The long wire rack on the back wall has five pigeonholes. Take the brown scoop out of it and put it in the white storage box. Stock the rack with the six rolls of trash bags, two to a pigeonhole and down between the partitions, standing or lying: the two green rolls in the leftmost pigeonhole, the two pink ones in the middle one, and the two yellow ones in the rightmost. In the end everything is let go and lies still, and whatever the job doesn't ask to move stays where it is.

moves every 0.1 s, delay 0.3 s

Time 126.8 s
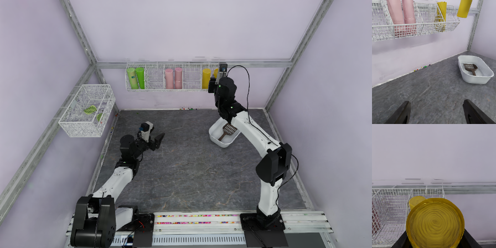C551 R537616425503497600600498497043 L462665375557510582582500443067

R501500504
R501500509502500499490
R500501521503501497490
R501502532505502495490
R501503541506502494490
R506506545507503494490
R509503535506503495490
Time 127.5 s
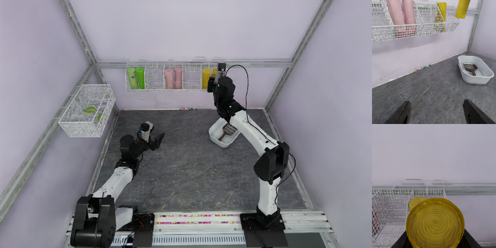C551 R535616428503496600600497497043 L462665375557509582582500443067

R508509526505502496490
R506515519504501497490
R504514517502500499490
R504516518499500500490
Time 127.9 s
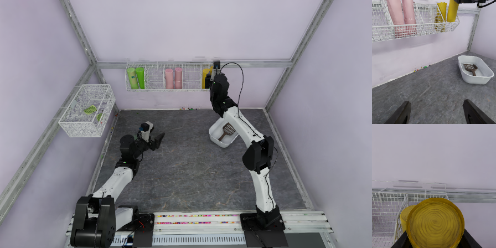C551 R535621441507493600599491493043 L462665375557509582582500443067

R504514518496500501490
R503513517492500501490
R503513513493499501490
R503517511494499501490
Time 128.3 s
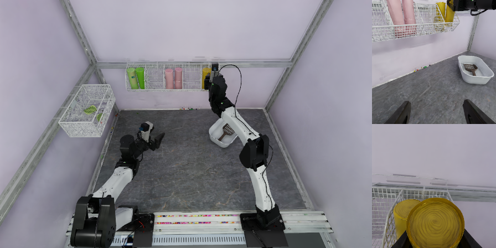C551 R535626446508492599599489491043 L462665375557509582582500443067

R503520508494499501490
R503516507496499501490
R504511506497499501514
R504507505498499502512
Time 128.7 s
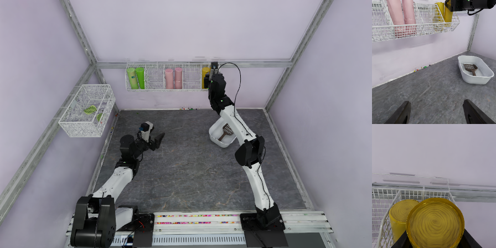C551 R535627448508496600599489491042 L462665375557509582582500443067

R504506504499499502511
R504509505
R503514506497499500500
R503512505
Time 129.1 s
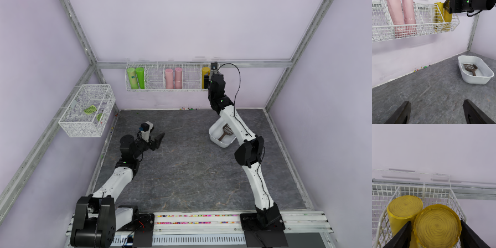C551 R535628449508497600599489492054 L462665375557509582582500443067

R501502499499500499500
R499492494501500499500
R497477484
R497458473506499500500
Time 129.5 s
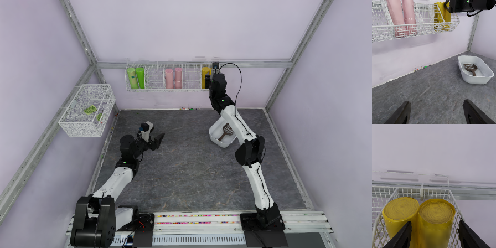C551 R537629450508497600599490492054 L462665375557510582582500443067

R498447459506500500500
R499438448507500501500
R497438455509500502500
R498445464510500503500
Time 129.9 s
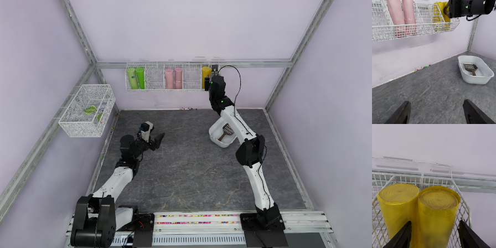C551 R537634449508503600599488493054 L462665375557510582582500443067

R504463464506500502500
R509483458501499501500
R509484454500498501500
R513475451503495505500
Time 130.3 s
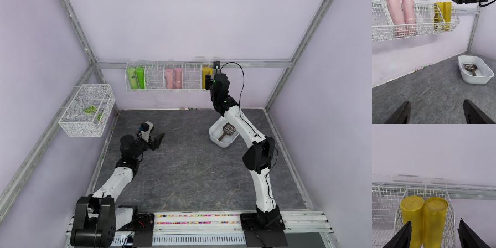C551 R536622438505498600599490495054 L462665375557510582582500443067

R516471453505493508500
R518477456504492508500
R512478468505493507500
R513481475505494507500
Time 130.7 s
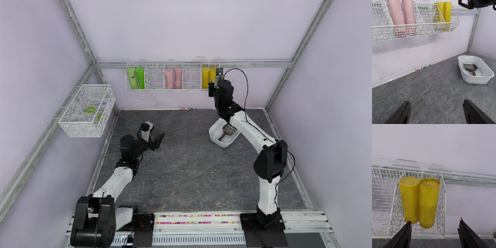C551 R540627426503506600599488498054 L462665375557510582582500443067

R512485478504494506500
R511488478502494505500
R510483478503495505500
R508479480504496505500
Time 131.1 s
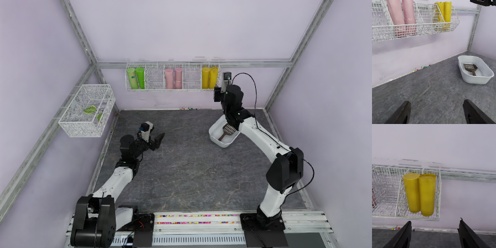C551 R543628419496508600600493504054 L462665375557510582582500443067

R507481481504497504500
R507483483504497503500
R507484484504497503500
R508483485504497503500
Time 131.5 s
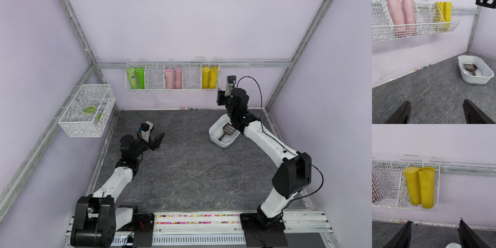C551 R546629415492509599600496509054 L462665375557510582582500443067

R507481485504498503500
R505479487505499503500
R504479488505499502500
R503480490505500502500
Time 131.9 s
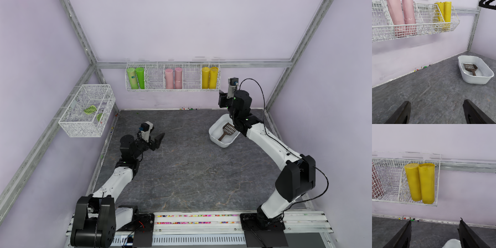C551 R547630413489510599599497511054 L462665375557510582582500443067

R503481491505500502500
R504480491505500502500
R504481491505500501500
R503482492504500501500
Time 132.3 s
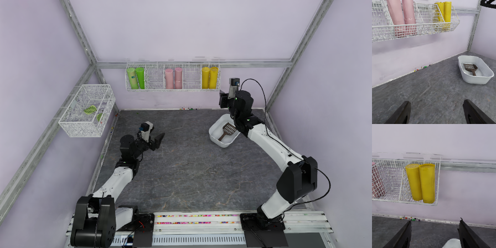C551 R547630412488510599599498512054 L462665375557510582582500443067

R502486495503500501500
R501494498
hold
R500502501
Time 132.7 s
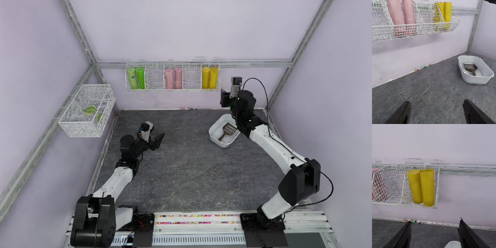C551 R548625410488506599599500512054 L462665375557510582582500443067

R500502501
R500502501
hold
hold
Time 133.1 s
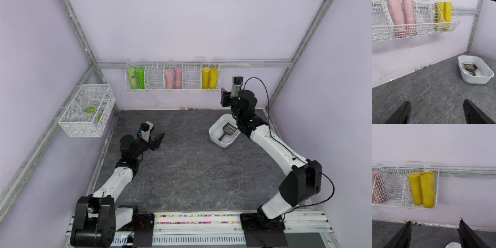C551 R548624410488506599599500512054 L462665375557510582582500443067

hold
hold
hold
hold
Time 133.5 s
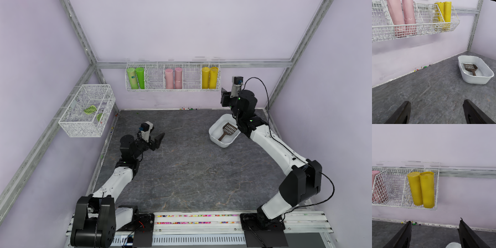C551 R548624410488506599599500512054 L462665375557510582582500443067

hold
hold
hold
hold
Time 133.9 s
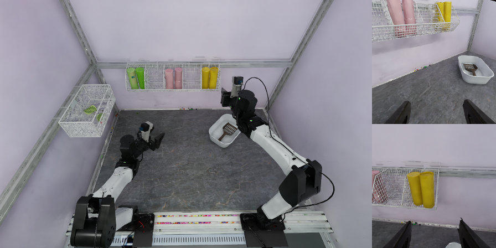C551 R548624410488506599599500512054 L462665375556510582582500443067

hold
hold
hold
hold
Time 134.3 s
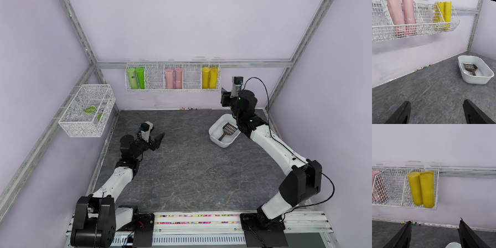C551 R548625410488506599599500512054 L462665375556510582582500443067

done
